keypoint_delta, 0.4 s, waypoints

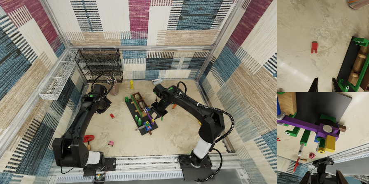R 97 717 362, -41 89 -20, 66 14 -74, 38. L -226 701 427, 3 92 39, 68 -30 67, 20. Camera 889, 0 78 63, 100 0 0

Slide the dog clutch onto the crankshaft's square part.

R452481475507506484545519528 L500500500503499503497501497
